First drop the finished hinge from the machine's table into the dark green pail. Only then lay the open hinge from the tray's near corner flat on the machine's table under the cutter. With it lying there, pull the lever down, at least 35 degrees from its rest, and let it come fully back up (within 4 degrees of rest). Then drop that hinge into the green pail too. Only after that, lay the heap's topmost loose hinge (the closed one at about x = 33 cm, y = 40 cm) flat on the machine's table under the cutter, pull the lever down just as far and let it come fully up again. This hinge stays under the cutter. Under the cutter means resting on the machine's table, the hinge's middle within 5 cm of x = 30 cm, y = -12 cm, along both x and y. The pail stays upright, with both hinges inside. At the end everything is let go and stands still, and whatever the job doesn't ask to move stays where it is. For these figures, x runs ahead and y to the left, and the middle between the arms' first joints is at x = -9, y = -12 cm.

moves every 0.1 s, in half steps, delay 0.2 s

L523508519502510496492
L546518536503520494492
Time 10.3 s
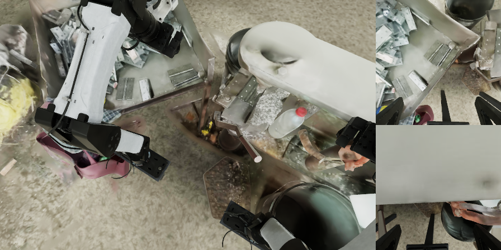C569 R602612287523590537585500447095 L483612358522589540587501451095

L578530563505534488483
L603538581507544484487
L616538588511550480480
L621536585514552476487
L621532573514554476482
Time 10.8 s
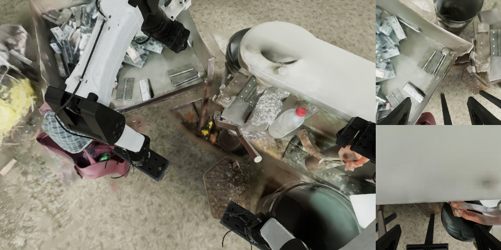C569 R602612287523590537585500447095 L494620368532588534577496437068

L622532563514556476488
L622534547512558477483
L622530538512558477489
L621526529512558477485
L620526523512558477490
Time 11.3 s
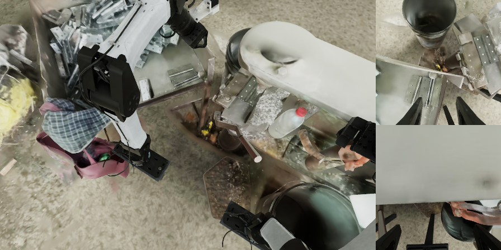C569 R602612287523590537585500447095 L515633379549585521554489416040

L618530517510558478485
L616534513508558477490
L620538507506558478486
L622544499506556478491
L618548484505552481492
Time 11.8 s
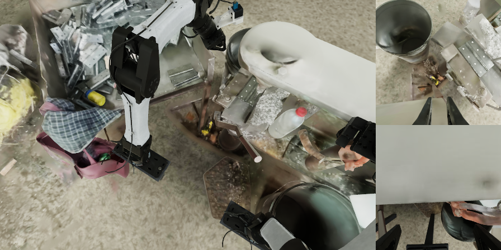C569 R602612287523590537585500447095 L534643382559580505526487404019

L617550474503546482500
L610548466503538485500
L606546464503532485500
L594542466502526487493
L586536473502524487493
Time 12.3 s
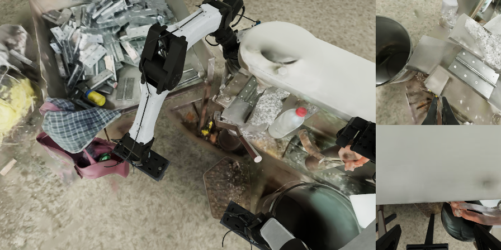C569 R602612287523590537585500447095 L556658378563577486496486401007

L559516486502516487500
L535502496503510489500
L516490500501506490500
L513488502499504491500
L512488500499504491500
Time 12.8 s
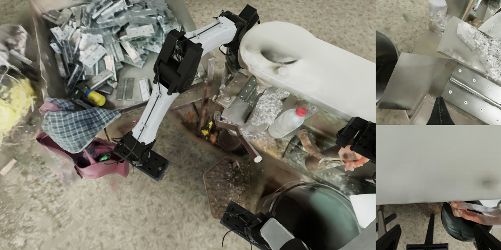C569 R602612287523590537585500447095 L566664374563576482487487402000

L512488500499504491500
L512488500499504491500
L511490498498504492500
L509490499499504494500
L509490499499504494500
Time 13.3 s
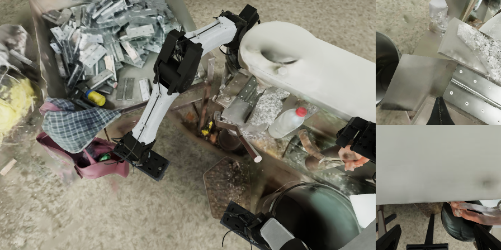C569 R602612287523590537585500447095 L566664374563575482486487402000

L507492500500504496500
L506496499
L503498498
L503500498
L502500496
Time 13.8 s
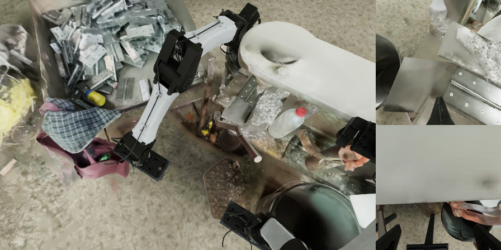C569 R602612287523590537585500447095 L567663374564574482486488402000

L503500498
L502500496
L502500496
L502500496
L502500496
L503500498
L503500498
hold
L501502497
L499504498
L516516491
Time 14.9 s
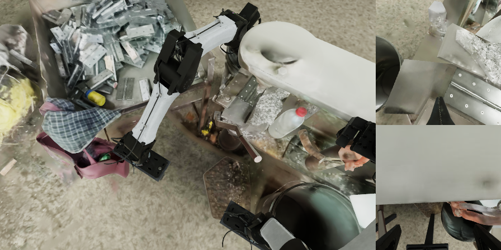C569 R602612287523590537585500447095 L568662374565574481485489402000

L531530486
L544538484
L556542481
L546532487
L530522499503496498500
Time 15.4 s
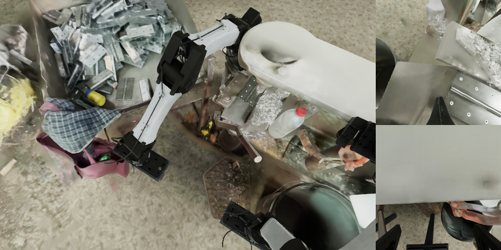C569 R602612287523590537585500447095 L572668371564574478483486403000

L515514510505494497500
L509518508504494500500
L498524501503494501500
L489528493502494503500
L475522473500494504500
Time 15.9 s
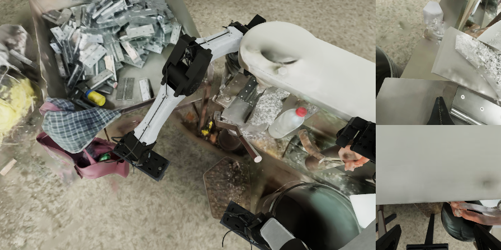C569 R602612287523590537585500447095 L576670370566572479482488402000

L459524454496492509500
L449524437492492514500
L445524430488490516500
L446524427483488519500
L444524424480486521500
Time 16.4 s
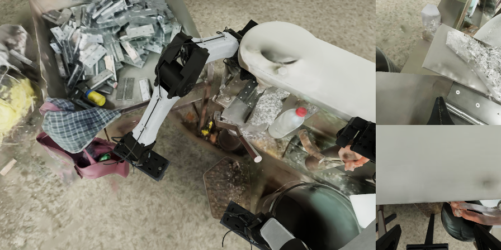C569 R602612287523590537585500447095 L572670365569570480483489402000

L453520439482488520500
L458516452483488519500
L459500482488492519500
L455482503488492519500
L446456527486488520500
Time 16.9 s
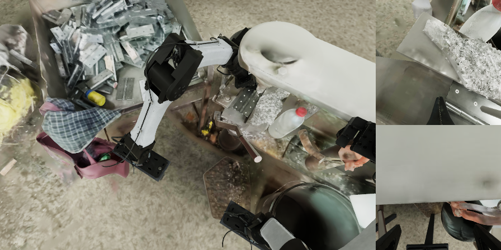C569 R602612287523590537585500447095 L567670357568570478487482403000

L441432550487486517500
L436416572483476515500
L429420573477470516500
L414436559472464519514
L401446548471458522506
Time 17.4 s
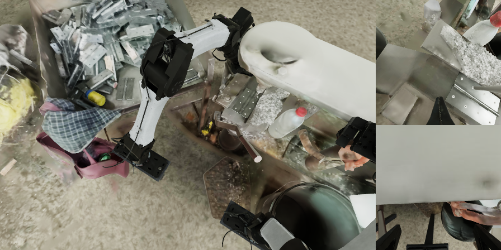C569 R602612287523590537585500447095 L559655369566573481499476403000

R471504498503500498493 L385454537478456522505
R441508495509498495493 L375454536489454520500
R413510493516500491486 L365446535500454521506
R404500494522502487490 L361432535509454520500
R418498502524506486488 L361430535512452521505
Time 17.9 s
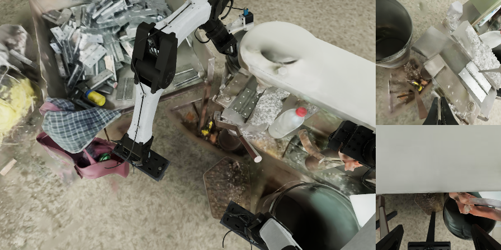C569 R593616285521590537587500450084 L539648381562577490527466410008

R435502508521512488493 L361440535512452521500
R453508518517516490491 L355464517509452523506
R460510523518520492495 L350478501506450522500
R466514529518522492493 L356492475505450520500
R465514532520522491495 L366494465507452517500
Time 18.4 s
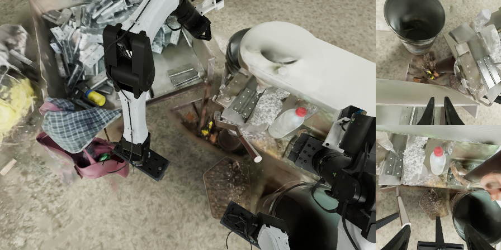C569 R573619285524585547589499455068 L512638388555583512554475420016

R462516538520522491492 L369498458511454515505
R460516542523524491494 L367500462514452515505
R455522549524526490491 L362504462514450515505
R450526552527526491493 L362506462514450515500
R437536562527526491489 L364508461514450515500
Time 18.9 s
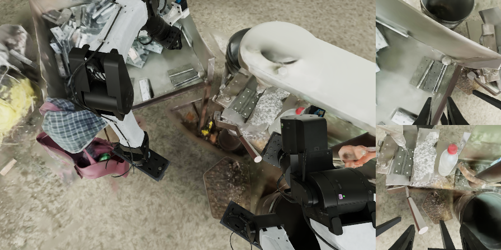C569 R561626290529582550589497454057 L486640378542587525577481439022

R430538566530526492492 L363510459512450516500
R432542579533524493488 L368520461512452516505
R442548587533522493492 L373530465514454515505
R467548594532518495490 L383548471514456515500
R483546598529514497494 L390556478515458514500
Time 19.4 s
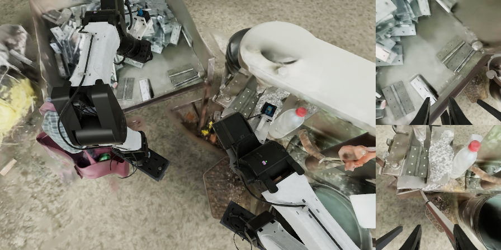C569 R546638299536577552586493450041 L463643370528588538592487462027

R496544600527508498491 L397560486518460515500
R502542603524504498494 L397558490521462516500
R507546603521500497492 L406558497522464517500
R509548603519498496495 L410560501522468517500
R519546600517498497500 L432564507519476517500
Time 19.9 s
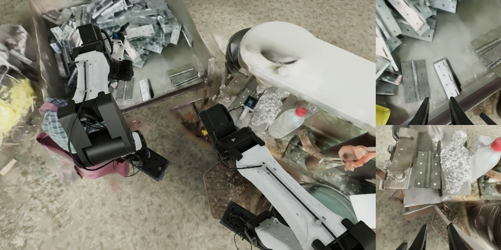C569 R543654316541572556583496445027 L443659362513587547599491490028

R523546595517496497500 L446566511516482516500
R526540584515496498500 L464566514514488515500
R525534575513496499500 L471564514513492514500
R514514556512496500500 L476538514512492512500
R504500539512496500500 L476512514512492512500
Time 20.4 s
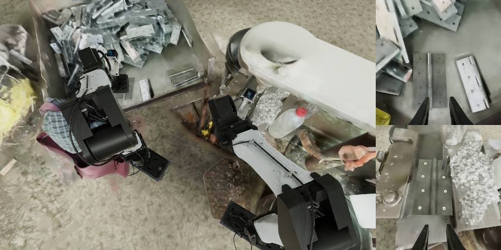C569 R549666330543569558583496444024 L437675361507586550600494498028

R498492524510496501500 L476494514512492512500
R497494515507498500500 L481494507508492509500
R502498511 L484498500504492507500
R502498508 L485500497502492508500
R502498508 L486500496502492508500
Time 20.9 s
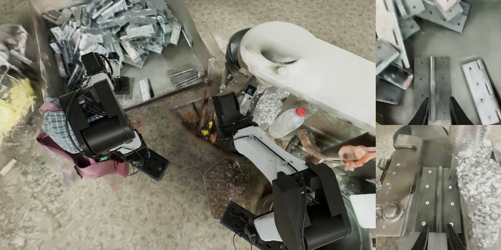C569 R550666334541567561584499445024 L435676363505584554600496497028

R502498508 L486500496501492506500
R504498507 L486500496503492505500
R502498508 L486500496503494505500
R504500507 L486500496503494505500
R504498507 L489502497501494506500
R502498508 L491502496503494505500
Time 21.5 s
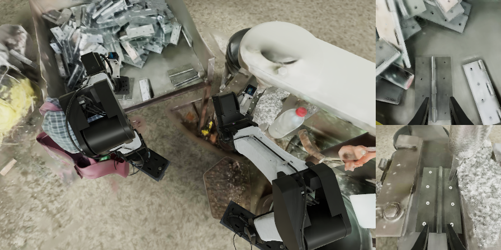C569 R549666334541567562584499445024 L435676363504584554600496498028

R502498508 L491500496503494505500
R504498507 L491500496501494506500
R504498507 L491502496501494506500
R504498507 L491502496501494506500
R504498507 L491502496501494506500
R504498507 L491502496501494506500
R503500505 L491502496501494506500
R502500503 L488502495501494506500
L488502495501494506500
L491500496503494505500
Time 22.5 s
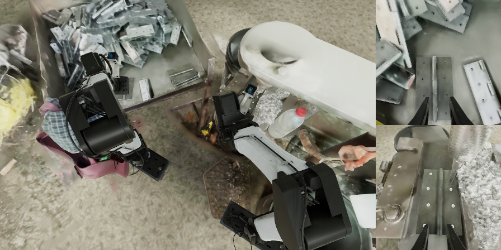C569 R550666335541566562584499445024 L435676363504584554600497498028

L494500497502496503500
L494500497502496503500
L494500497502496503500
L494500497502496503500
L494500497502496503500
L494500497502496503500
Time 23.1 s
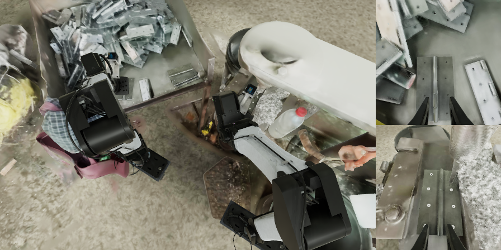C569 R550666335541566562584499445024 L435676363503584554600497499028

L494500497502496503500
L494498497502496503500
L493496500
L494494501
L496496500
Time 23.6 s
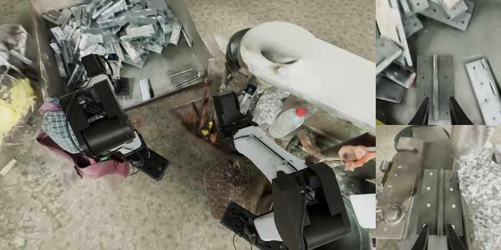C569 R550666335541566562584499445024 L434677362502584554600498499028

L496496500
L497496499
R508500507500504500500 L495508499504498502500
R516502512500508500500 L492520498505498504500
R514508513500506500500 L491530496505498504500
R508506514 L488534500507498505500
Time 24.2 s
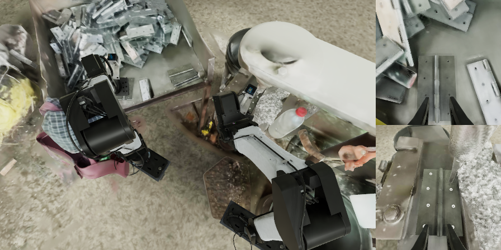C569 R551667335542567561583498445024 L434678362501583555600498500028

R499504514505502501500 L490530506507500505500
R496508514505502501500 L491526508505500504500
R497514506 L494518513505502504500
R499522498 L493516511505502504500
R501530490 L498520504
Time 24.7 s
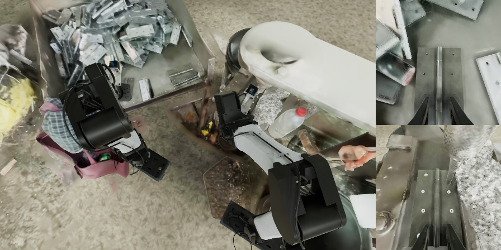C569 R552669337544565562582499443024 L433684361500582557600499502028

R502536483 L501522497
R499536482492498502500 L504524491
R499536482489498502500 L509532483
R498536480487498501500 L510532481494500497500
R498536480484498500500 L510530478491500496500
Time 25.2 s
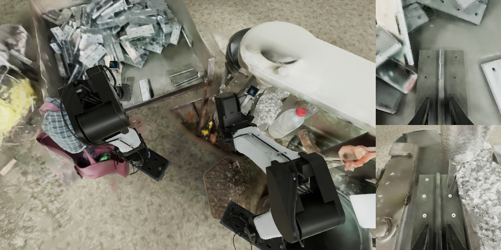C569 R553669338544562565581503442024 L432685363498579561600502501028

R497536479484496500500 L511532475485500495500
R499536478484496500500 L512532472485500495500
R497536479484496500500 L512532472485500495500
R497536479484496500500 L512532472485500495500
R497536479484496500500 L512532472485500495500
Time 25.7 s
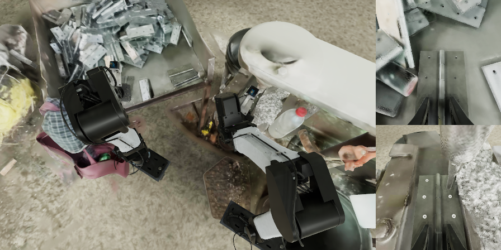C569 R553669338545561565581503442024 L432685364497577563600503501028

R497536479484496500500 L512532472485500495500
R497536479482496501500 L512532472485500495500
R497536479482496501500 L512532472484500493500
R499536478482496501500 L512532472484500493500
R497536479482496501500 L512532472484500493500
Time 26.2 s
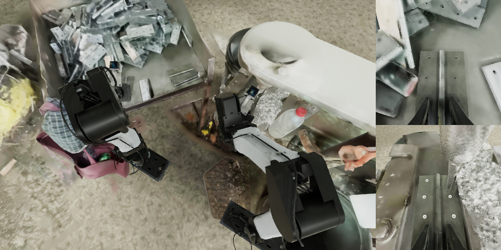C569 R553669338545561565581503442024 L432685364497577564600503501028

R497536479482496501500 L512532472483500494500
R497536479482496501500 L512532472483500494500
R499536478482496501500 L512532472484500496500
R497536479484496500500 L512532472484500496500
R497534479484496500500 L512532472483500494500
R497534479484496500500 L512532472483500494500
R497534479484496500500 L512532472483500494500
R497534479484496500500 L512532472484500496500
R497534479484496500500 L512532472483500494500
R497534479484496500476 L512530472484500493472
R497534479484496500476 L512530472484500493472
R499536478482496501492 L511530471484500496490
R499534478482496501494 L511532471484500496494
R499534478482496501494 L511530471484500496494
R499534478484496500494 L511530471484500496494
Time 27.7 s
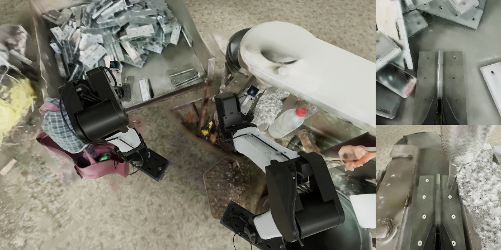C569 R553669338544561566581504442007 L432685364498577564600502500007

R499532478484498500494 L511530471484498496494
R499532478484498500494 L511530471484498496494
R498516485484496500494 L508506474484498496494
R496500493484496500494 L504480479484498496494
R481490476482496501494 L502450487484498496494
R469478458481496504494 L499426498488500495494
R454468437481498504494 L510398513495504499494
R447450425484498505494 L522380522503508501494
R451432427488502503494 L557376518503516501494
R460416435495504503494 L587384510502520496494
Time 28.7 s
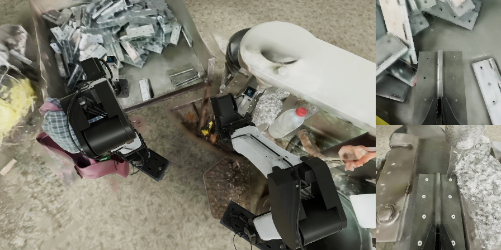C569 R547668331543568559582496444007 L433674363499582557600501500007

R479396440504510502494 L614410485499524494494
R494378441511514503494 L623430465497524495494
R517366437517520502494 L621450450498524497494
R532360433519524501494 L618458448501522497494
R546364427521526500494 L605464453502518499494
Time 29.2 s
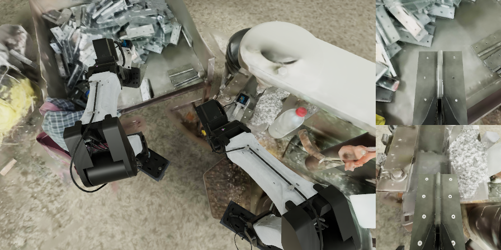C569 R542657317543574552582492444007 L455658360512582556598499480007

R549366425520526498494 L598472454502516499494
R559380419516528500494 L588480456499512498494
R566388415513530502494 L581480460501508497494
R585412407505536509494 L577480462502506496494
R596430402501542513494 L575478466504504495494
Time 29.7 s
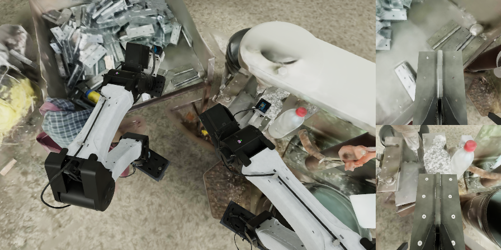C569 R549639302548574548574495433007 L478655350522583551592499461007

R602454401496544521494 L576476467505502493494
R595470401492542526494 L578474471506502490494
R581484409492538526494 L582470471507500489494
R569496416493534525494 L590468471506500487494
R558510425496528521494 L601464471508502486494
